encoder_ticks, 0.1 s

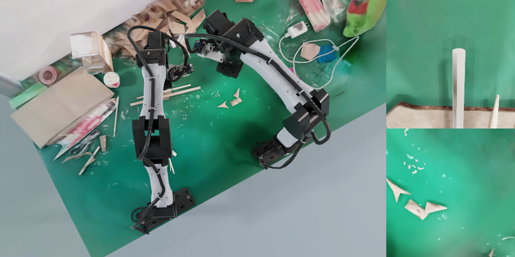R joints 13 98 97 -89 1 -28, 294 -164 191, -1 0 -100, 66 -75 0, 40. L joints -26 132 108 -67 0 77, 397 34 22, -1 1 -100, -97 23 2, 6. Camera 87 71 1225, 9 -5 -99, -48 -88 0
2194,3166,3146,1035,2054,1729,40,1750,3553,3282,1280,2052,2926,6

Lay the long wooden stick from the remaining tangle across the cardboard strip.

2194,3166,3146,1035,2054,1729,40,1748,3559,3283,1279,2053,2930,0
